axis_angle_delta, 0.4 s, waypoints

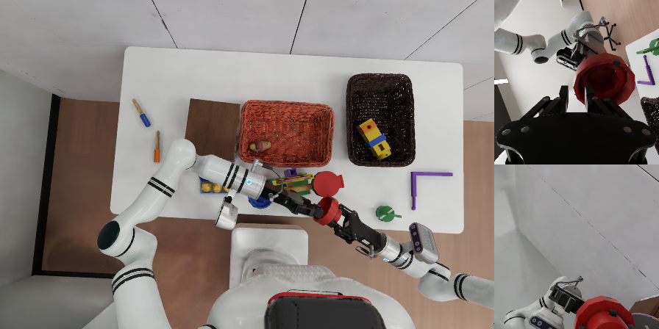R 213 -98 264, 47 87 18, 70 -24 -68, 48. L 229 -41 305, -33 -94 -12, 32 1 -95, 19. Camera 275 115 955, 8 1 -100, 5 -100 -1

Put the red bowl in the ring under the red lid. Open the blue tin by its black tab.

right gripper: 0.3
left position: -0.9 -2.5 -0.2; rotation: -0.48 -0.65 -0.58 0.2; gripper: 1.8
